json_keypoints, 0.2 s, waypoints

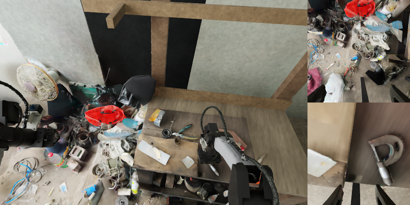R 279 -323 52, 1 0 -100, 2 -100 0, 49. L 277 354 310, 48 0 -88, -1 -100 0, 93. Camera -41 -60 874, 66 -1 -75, -1 -100 0
{"right": {"points": [278.2, -322.1, 171.9, 278.6, -288.3, 51.7, 279.9, -356.9, 52.0]}, "left": {"points": [219.1, 354.5, 415.7, 276.2, 297.7, 310.2, 276.9, 410.9, 310.4]}}

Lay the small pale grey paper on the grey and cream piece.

{"right": {"points": [287.6, -291.8, 166.9, 301.0, -257.4, 46.7, 271.6, -327.1, 47.2]}, "left": {"points": [219.0, 354.5, 415.8, 276.1, 297.7, 310.3, 276.8, 410.9, 310.5]}}
